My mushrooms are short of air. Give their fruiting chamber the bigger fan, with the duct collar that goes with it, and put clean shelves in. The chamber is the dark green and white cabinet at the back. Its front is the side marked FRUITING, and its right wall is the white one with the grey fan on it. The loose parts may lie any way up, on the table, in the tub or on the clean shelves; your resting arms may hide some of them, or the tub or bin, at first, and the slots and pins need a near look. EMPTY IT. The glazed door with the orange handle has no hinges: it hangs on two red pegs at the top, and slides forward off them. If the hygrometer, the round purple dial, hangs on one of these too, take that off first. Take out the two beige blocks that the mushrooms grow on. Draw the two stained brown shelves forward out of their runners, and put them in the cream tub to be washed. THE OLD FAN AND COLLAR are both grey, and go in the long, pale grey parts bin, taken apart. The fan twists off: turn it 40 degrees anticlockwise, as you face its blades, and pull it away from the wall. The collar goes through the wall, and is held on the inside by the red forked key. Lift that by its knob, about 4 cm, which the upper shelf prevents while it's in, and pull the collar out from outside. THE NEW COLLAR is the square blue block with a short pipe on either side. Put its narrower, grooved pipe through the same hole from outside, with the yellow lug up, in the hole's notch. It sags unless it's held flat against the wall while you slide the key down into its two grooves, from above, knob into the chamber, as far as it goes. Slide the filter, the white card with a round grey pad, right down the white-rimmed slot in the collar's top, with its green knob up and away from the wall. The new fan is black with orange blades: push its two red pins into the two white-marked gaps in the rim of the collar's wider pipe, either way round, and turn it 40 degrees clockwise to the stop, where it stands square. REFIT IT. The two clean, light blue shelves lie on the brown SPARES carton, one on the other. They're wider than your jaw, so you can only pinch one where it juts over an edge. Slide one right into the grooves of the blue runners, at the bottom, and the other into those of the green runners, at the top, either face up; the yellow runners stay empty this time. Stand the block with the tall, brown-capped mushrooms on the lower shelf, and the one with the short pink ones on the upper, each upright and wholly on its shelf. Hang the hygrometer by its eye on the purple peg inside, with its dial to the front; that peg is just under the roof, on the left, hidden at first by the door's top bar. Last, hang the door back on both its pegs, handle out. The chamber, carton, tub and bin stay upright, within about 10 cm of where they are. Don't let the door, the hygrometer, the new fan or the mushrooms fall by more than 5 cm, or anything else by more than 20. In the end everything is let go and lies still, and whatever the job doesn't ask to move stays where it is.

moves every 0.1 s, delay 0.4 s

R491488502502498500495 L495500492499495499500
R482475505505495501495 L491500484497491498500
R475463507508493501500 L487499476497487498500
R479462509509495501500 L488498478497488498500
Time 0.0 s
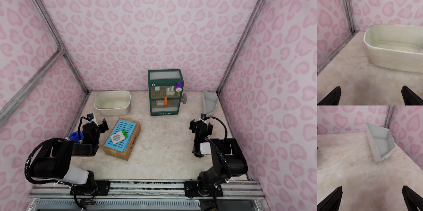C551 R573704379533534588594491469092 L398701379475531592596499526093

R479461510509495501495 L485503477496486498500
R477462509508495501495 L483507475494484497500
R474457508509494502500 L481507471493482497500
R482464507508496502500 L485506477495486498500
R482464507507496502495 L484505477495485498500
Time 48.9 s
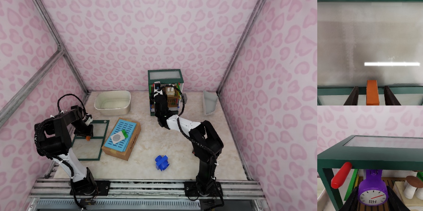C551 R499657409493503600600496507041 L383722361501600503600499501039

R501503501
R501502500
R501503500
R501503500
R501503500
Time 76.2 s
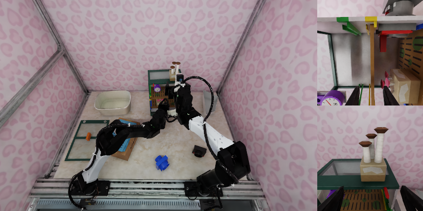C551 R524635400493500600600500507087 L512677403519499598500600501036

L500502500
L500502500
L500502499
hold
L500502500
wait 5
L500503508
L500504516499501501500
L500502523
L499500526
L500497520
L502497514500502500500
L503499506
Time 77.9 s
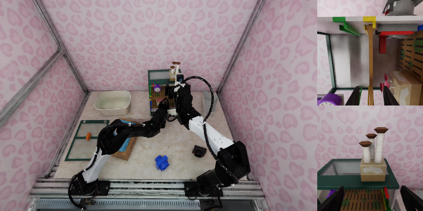C551 R524635400493500600600500507087 L512678406519499598500600501036

L504500502
L503500501
L502498500
L502498500501500500464
L502497500501500500464
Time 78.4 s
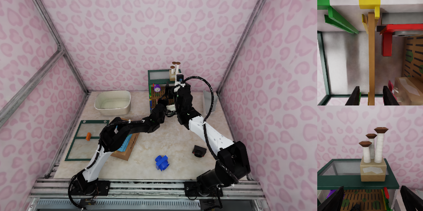C551 R524635400493500600600500507087 L511677413519499598500600501036

L501497500501500500487
L501500500500500500495
L501499500500500500495
L501499500500500500495
L502492490501500499495
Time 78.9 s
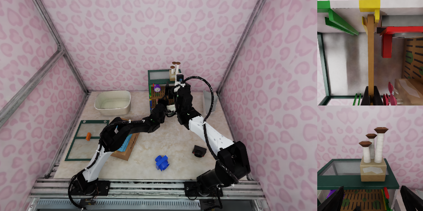C551 R524635400493500600600500507087 L512677413520499598500600501006

L504484480502501498495
L503485477
L501486474
L501486466
L501486460
L501487455
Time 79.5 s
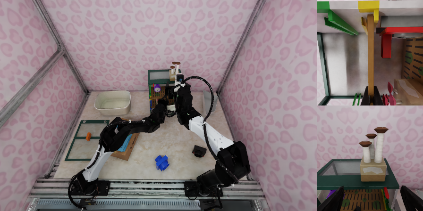C551 R524635400493500600600500507087 L512677412520499598500600501006

L501487454501499498495
L501487456
L501489458
L500489469
L499490472500500498495
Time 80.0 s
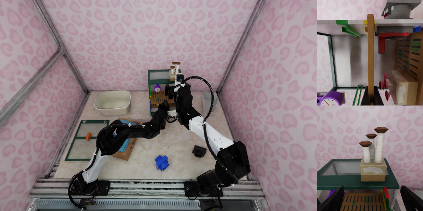C551 R524635400493500600600500507087 L513677401520499598500600501006

L499491474
L499491473
L499492478500500499495
L499492480
L498492482
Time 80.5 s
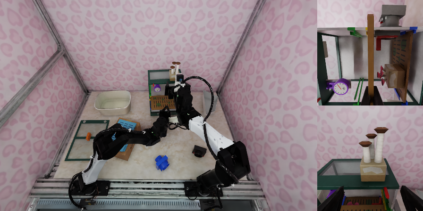C551 R524635400493500600600500507087 L514678390519499598500600501006

L498493481
L498494481
L498494481
L498494481
L498494484
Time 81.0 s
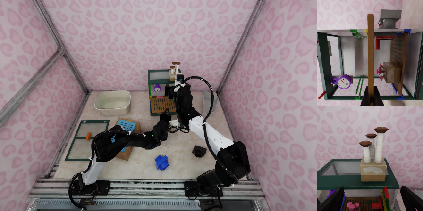C551 R524635400493500600600500507087 L514678385519499598501600501006

L497490488
L494485493501498497495
L493485495501498497495
L493484495502498497495
L495484495502499497495
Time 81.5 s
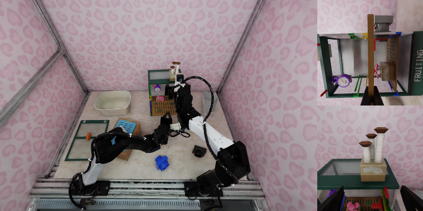C551 R524635400493500600600500507087 L516680380521501598498600500006

L497485496502499497495
L498490498
L499496499
hold
hold
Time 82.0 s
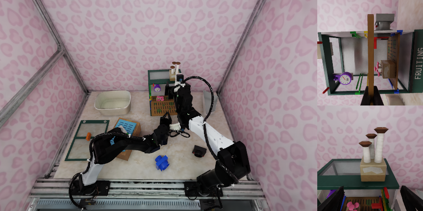C551 R524635400493500600600500507087 L515678379519500598499600500006

hold
hold
hold
L501502500
L501502500
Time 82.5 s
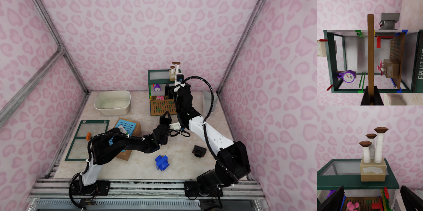C551 R524635400493500600600500507087 L514676378519499598501600501006

L501503500
L486503497497500501495
L471504494494500501495
L459503491491500501495
L469495494493501498495
L467494498492501497495
L464502498490501498495
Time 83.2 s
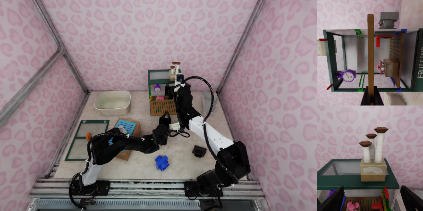C551 R524635400493500600600500507087 L512677377519500598499600500006

L458510496487501501495
L470509498490501500495
L470507501489501500495
L467510502488502500495
L457513503485502501495
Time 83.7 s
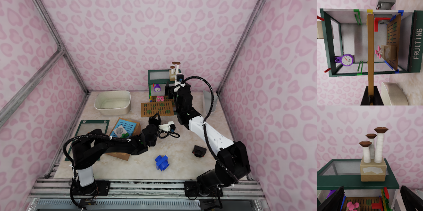C551 R524635400493500600600500507087 L497675374519508598500600492006

L467510503488501501495
L469509504488502500495
L469514504486503501495
L460516505484503501495
L468512504487502501495
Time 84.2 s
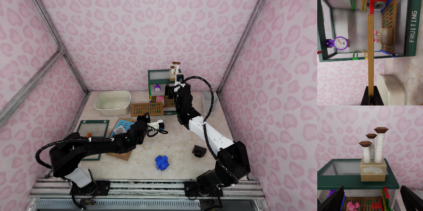C551 R524635400493500600600500507087 L482673374519518596502598481006

R497512497 L471508505487503500495
R494524493501500501500 L471508507486504500495
R492534490 L464505511484503499495
R494522491 L473500508488502498495
R494516495504501502500 L476496509489503498495
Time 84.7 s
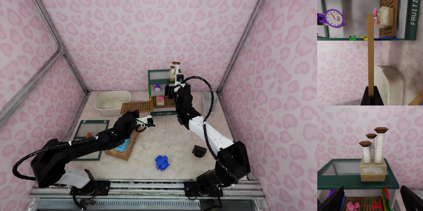C551 R524635400493500600600500507087 L468672377520528594503596471006

R492518498505502503500 L475497510488504498495
R489531500503501502500 L466498513486504498495
R490530502 L473497510489503498495
R491532502501501501494 L477502510488505499495
R491529501502502502494 L478507512485506499495
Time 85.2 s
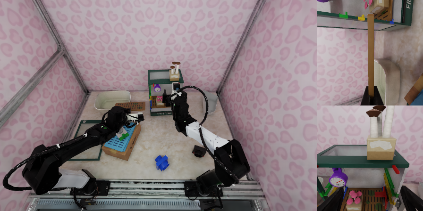C551 R521647396492501600600499508087 L455673381520541589503591458006

R488536500 L472510518483506499495
R490532501 L475513516485504500495
R491532500501501501500 L478516513484505500495
R492531499 L479514513484506499495
R490537498501501501500 L473507519484506498495
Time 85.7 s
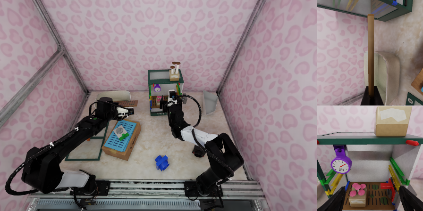C551 R516660396492501600600499508082 L441672388521551583505584447006

R492533499 L476506515487504498495
R492531499 L480507516486505498495
R492529498502501502500 L482509518485506498495
R490536497 L477507525484505497495
R488537504 L476509528484504497495
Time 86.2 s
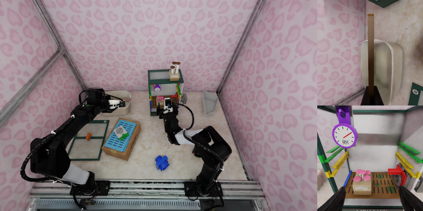C551 R511676395492502600600498508082 L428672397521562576504577436006

R489529510502502502500 L482511525484504497495
R490518514504502503500 L490513520485505497495
R490507516505501504500 L493515512485505497495
R493499517505501504500 L496521504487504497495
R496496518503501503500 L498525499489503497495
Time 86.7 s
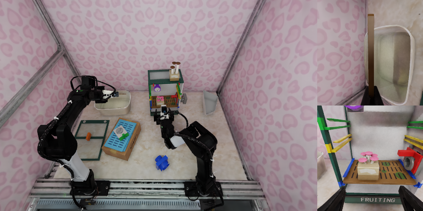C551 R507691394492504600600497508082 L418670411522569569504570429006

R498496518 L500527496491502497495
R499499517 L501526498492502497495
R501505516 L501526500493502497495
R501509516 L500528501493502497495
R500511515497500498500 L500528502494501497495
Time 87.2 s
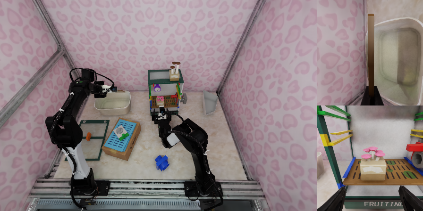C551 R504693399493499600600500507082 L416671418523574563501565424006

R499511515497499498500 L500527502494501497495
R498512513497499498500 L500524502495501497495
R498512510497499498500 L500520502495501497495
R498513508497499498500 L500519500495501497495
R498512507497499498500 L500518500495501497495
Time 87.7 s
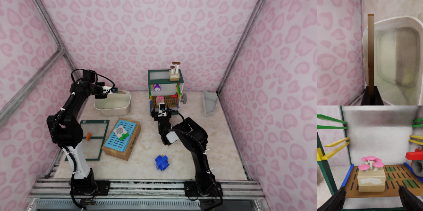C551 R505691403495496600600502505082 L416674418523575562501563422006

R498511507497499498500 L500518499495501497495
R498510507497499498500 L500518499495501497495
R499509505497499498500 L500516498495501497495
R500507503 L500511498496501498495
R500504501 L500505498
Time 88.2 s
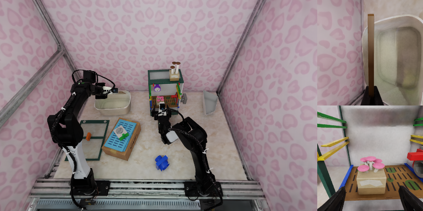C551 R505691404495497600600502505082 L416675419523575562501563423006

L501501497
L501499497
L500499498
hold
L500498500
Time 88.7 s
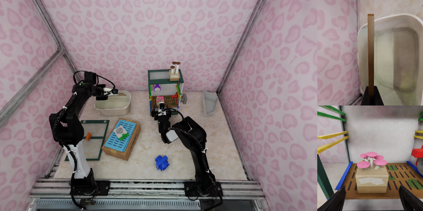C551 R504694406494500600600500506082 L416680419526577559502560420006

L500497501
L499497501
L499497501
L499497501
L500497501
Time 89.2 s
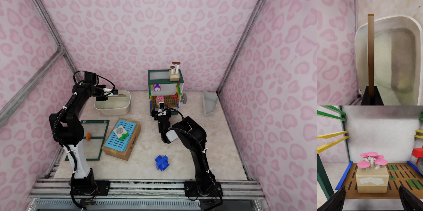C551 R504694406494500600600500506082 L416681418526578557502559419006

L500497501
L500497501
L500497501
L500498501
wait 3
R500499508 L503510503
R499499516 L505521505500499501495
R498500523 L505532507
R498505525 L503541507499497501495
R497508519497499498500 L500543509500496501495
R496510514497498498500 L500543511500495501495
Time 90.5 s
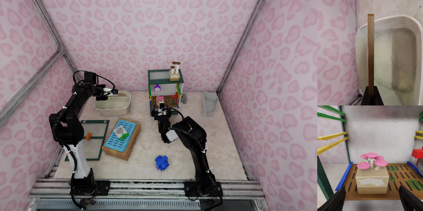C551 R504693407494499600600500506082 L416680419526577558502560420006

R496509507497498498500 L498534511501495500495
R496509503497498498500 L497526510501496500495
R497508501498499498500 L497520508501497500495
R497507500 L498518506
R497507500 L500518503
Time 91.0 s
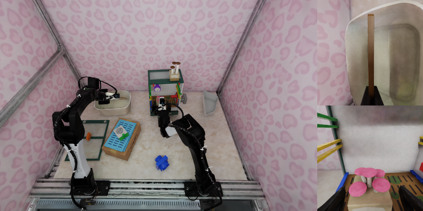C551 R505691415496497600600502505082 L415692420524578558503559419006

R498505500 L501517501
R498504500 L501515499498498500540
R498502500 L501514499498498500540
R498502500 L501514498498498500531
R499502500 L501515497497498500506
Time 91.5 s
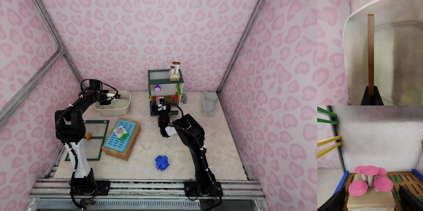C551 R504693416495498600600501505082 L415696423524576560504561421006

L500514497497498500500
L499510498497498500500
L499507499
L499504499
L500502499
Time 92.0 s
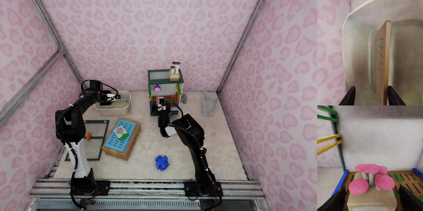C551 R504693416495499600600501505082 L415697423524576561505561421049

hold
hold
hold
hold
hold
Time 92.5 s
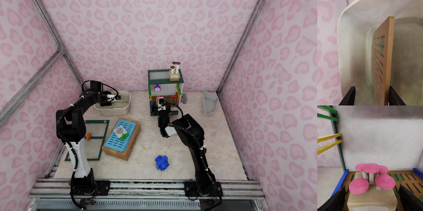C551 R504694416495499600600500506082 L414699423523577560506560420049

L500494496
L500489494501501500500
L500485492
L501482491
L502478493
L502475492503501500500
L502472491504501500500
L501472491504501500500
L501471491504501500500
L502472491503501500500
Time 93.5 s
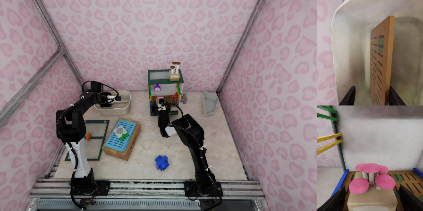C551 R504694416494499600600500506082 L414701422523579558506558419049

L502474490
L502476492
L501478493
L501481494
L501481494
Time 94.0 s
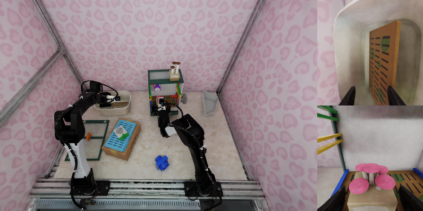C551 R504694416494499600600500506082 L414698420523578558506558419049

L502481495
L502481495
L501483496
L501489497
L501497498
